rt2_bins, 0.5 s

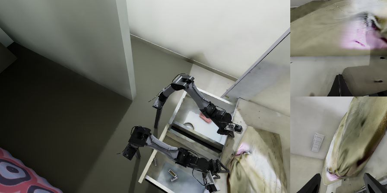R 528 -149 347, 96 21 -21, -9 -46 -88, 75. L 552 124 255, 90 -14 -42, -15 -99 1, 0. Camera 177 -361 1256, -23 39 -89, 86 51 0

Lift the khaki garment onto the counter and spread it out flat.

0 128 128 128 129 128 129 52 128 127 128 127 130 128 255
